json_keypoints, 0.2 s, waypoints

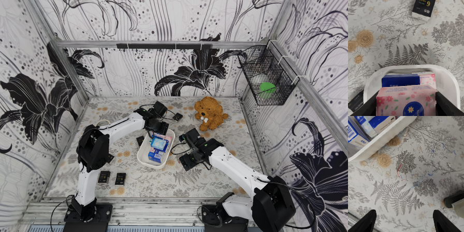R 215 -159 118, 28 19 -94, 56 -83 0, 81. L 405 2 99, 38 -17 -91, -32 -95 4, 69. Camera -142 -84 888, 63 1 -77, 1 -100 0
{"right": {"points": [180.9, -181.5, 231.1, 186.3, -117.3, 118.0, 242.8, -200.4, 118.2]}, "left": {"points": [359.6, 22.9, 208.3, 390.7, -39.8, 101.1, 419.3, 44.5, 97.2]}}

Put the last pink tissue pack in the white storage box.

{"right": {"points": [201.1, -177.6, 230.4, 207.7, -112.6, 117.7, 262.6, -197.5, 117.3]}, "left": {"points": [360.6, 21.4, 182.9, 393.7, -28.2, 72.6, 416.3, 41.0, 72.3]}}
